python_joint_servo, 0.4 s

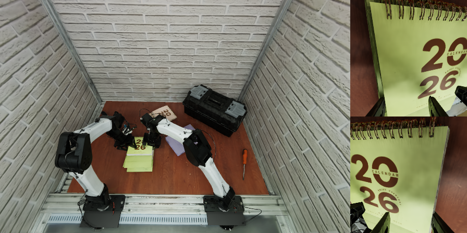R joints 48 134 116 -62 -20 51, 288 106 69, -14 36 -92, -3 -93 -36, 53. L joints -5 101 68 -62 22 -9, 282 213 68, -13 -38 -92, 11 -92 36, 54. Camera -130 -50 876, 63 0 -77, 0 -100 1
right.servo_j([0.846, 2.330, 2.027, -1.077, -0.343, 0.882])
right.gripper.move(0.053)
left.servo_j([-0.087, 1.768, 1.187, -1.085, 0.389, -0.151])
left.gripper.move(0.054)

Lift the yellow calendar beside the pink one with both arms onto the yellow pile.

right.servo_j([0.828, 2.275, 1.929, -1.012, -0.380, 0.880])
left.servo_j([-0.035, 1.779, 1.202, -1.122, 0.412, -0.059])
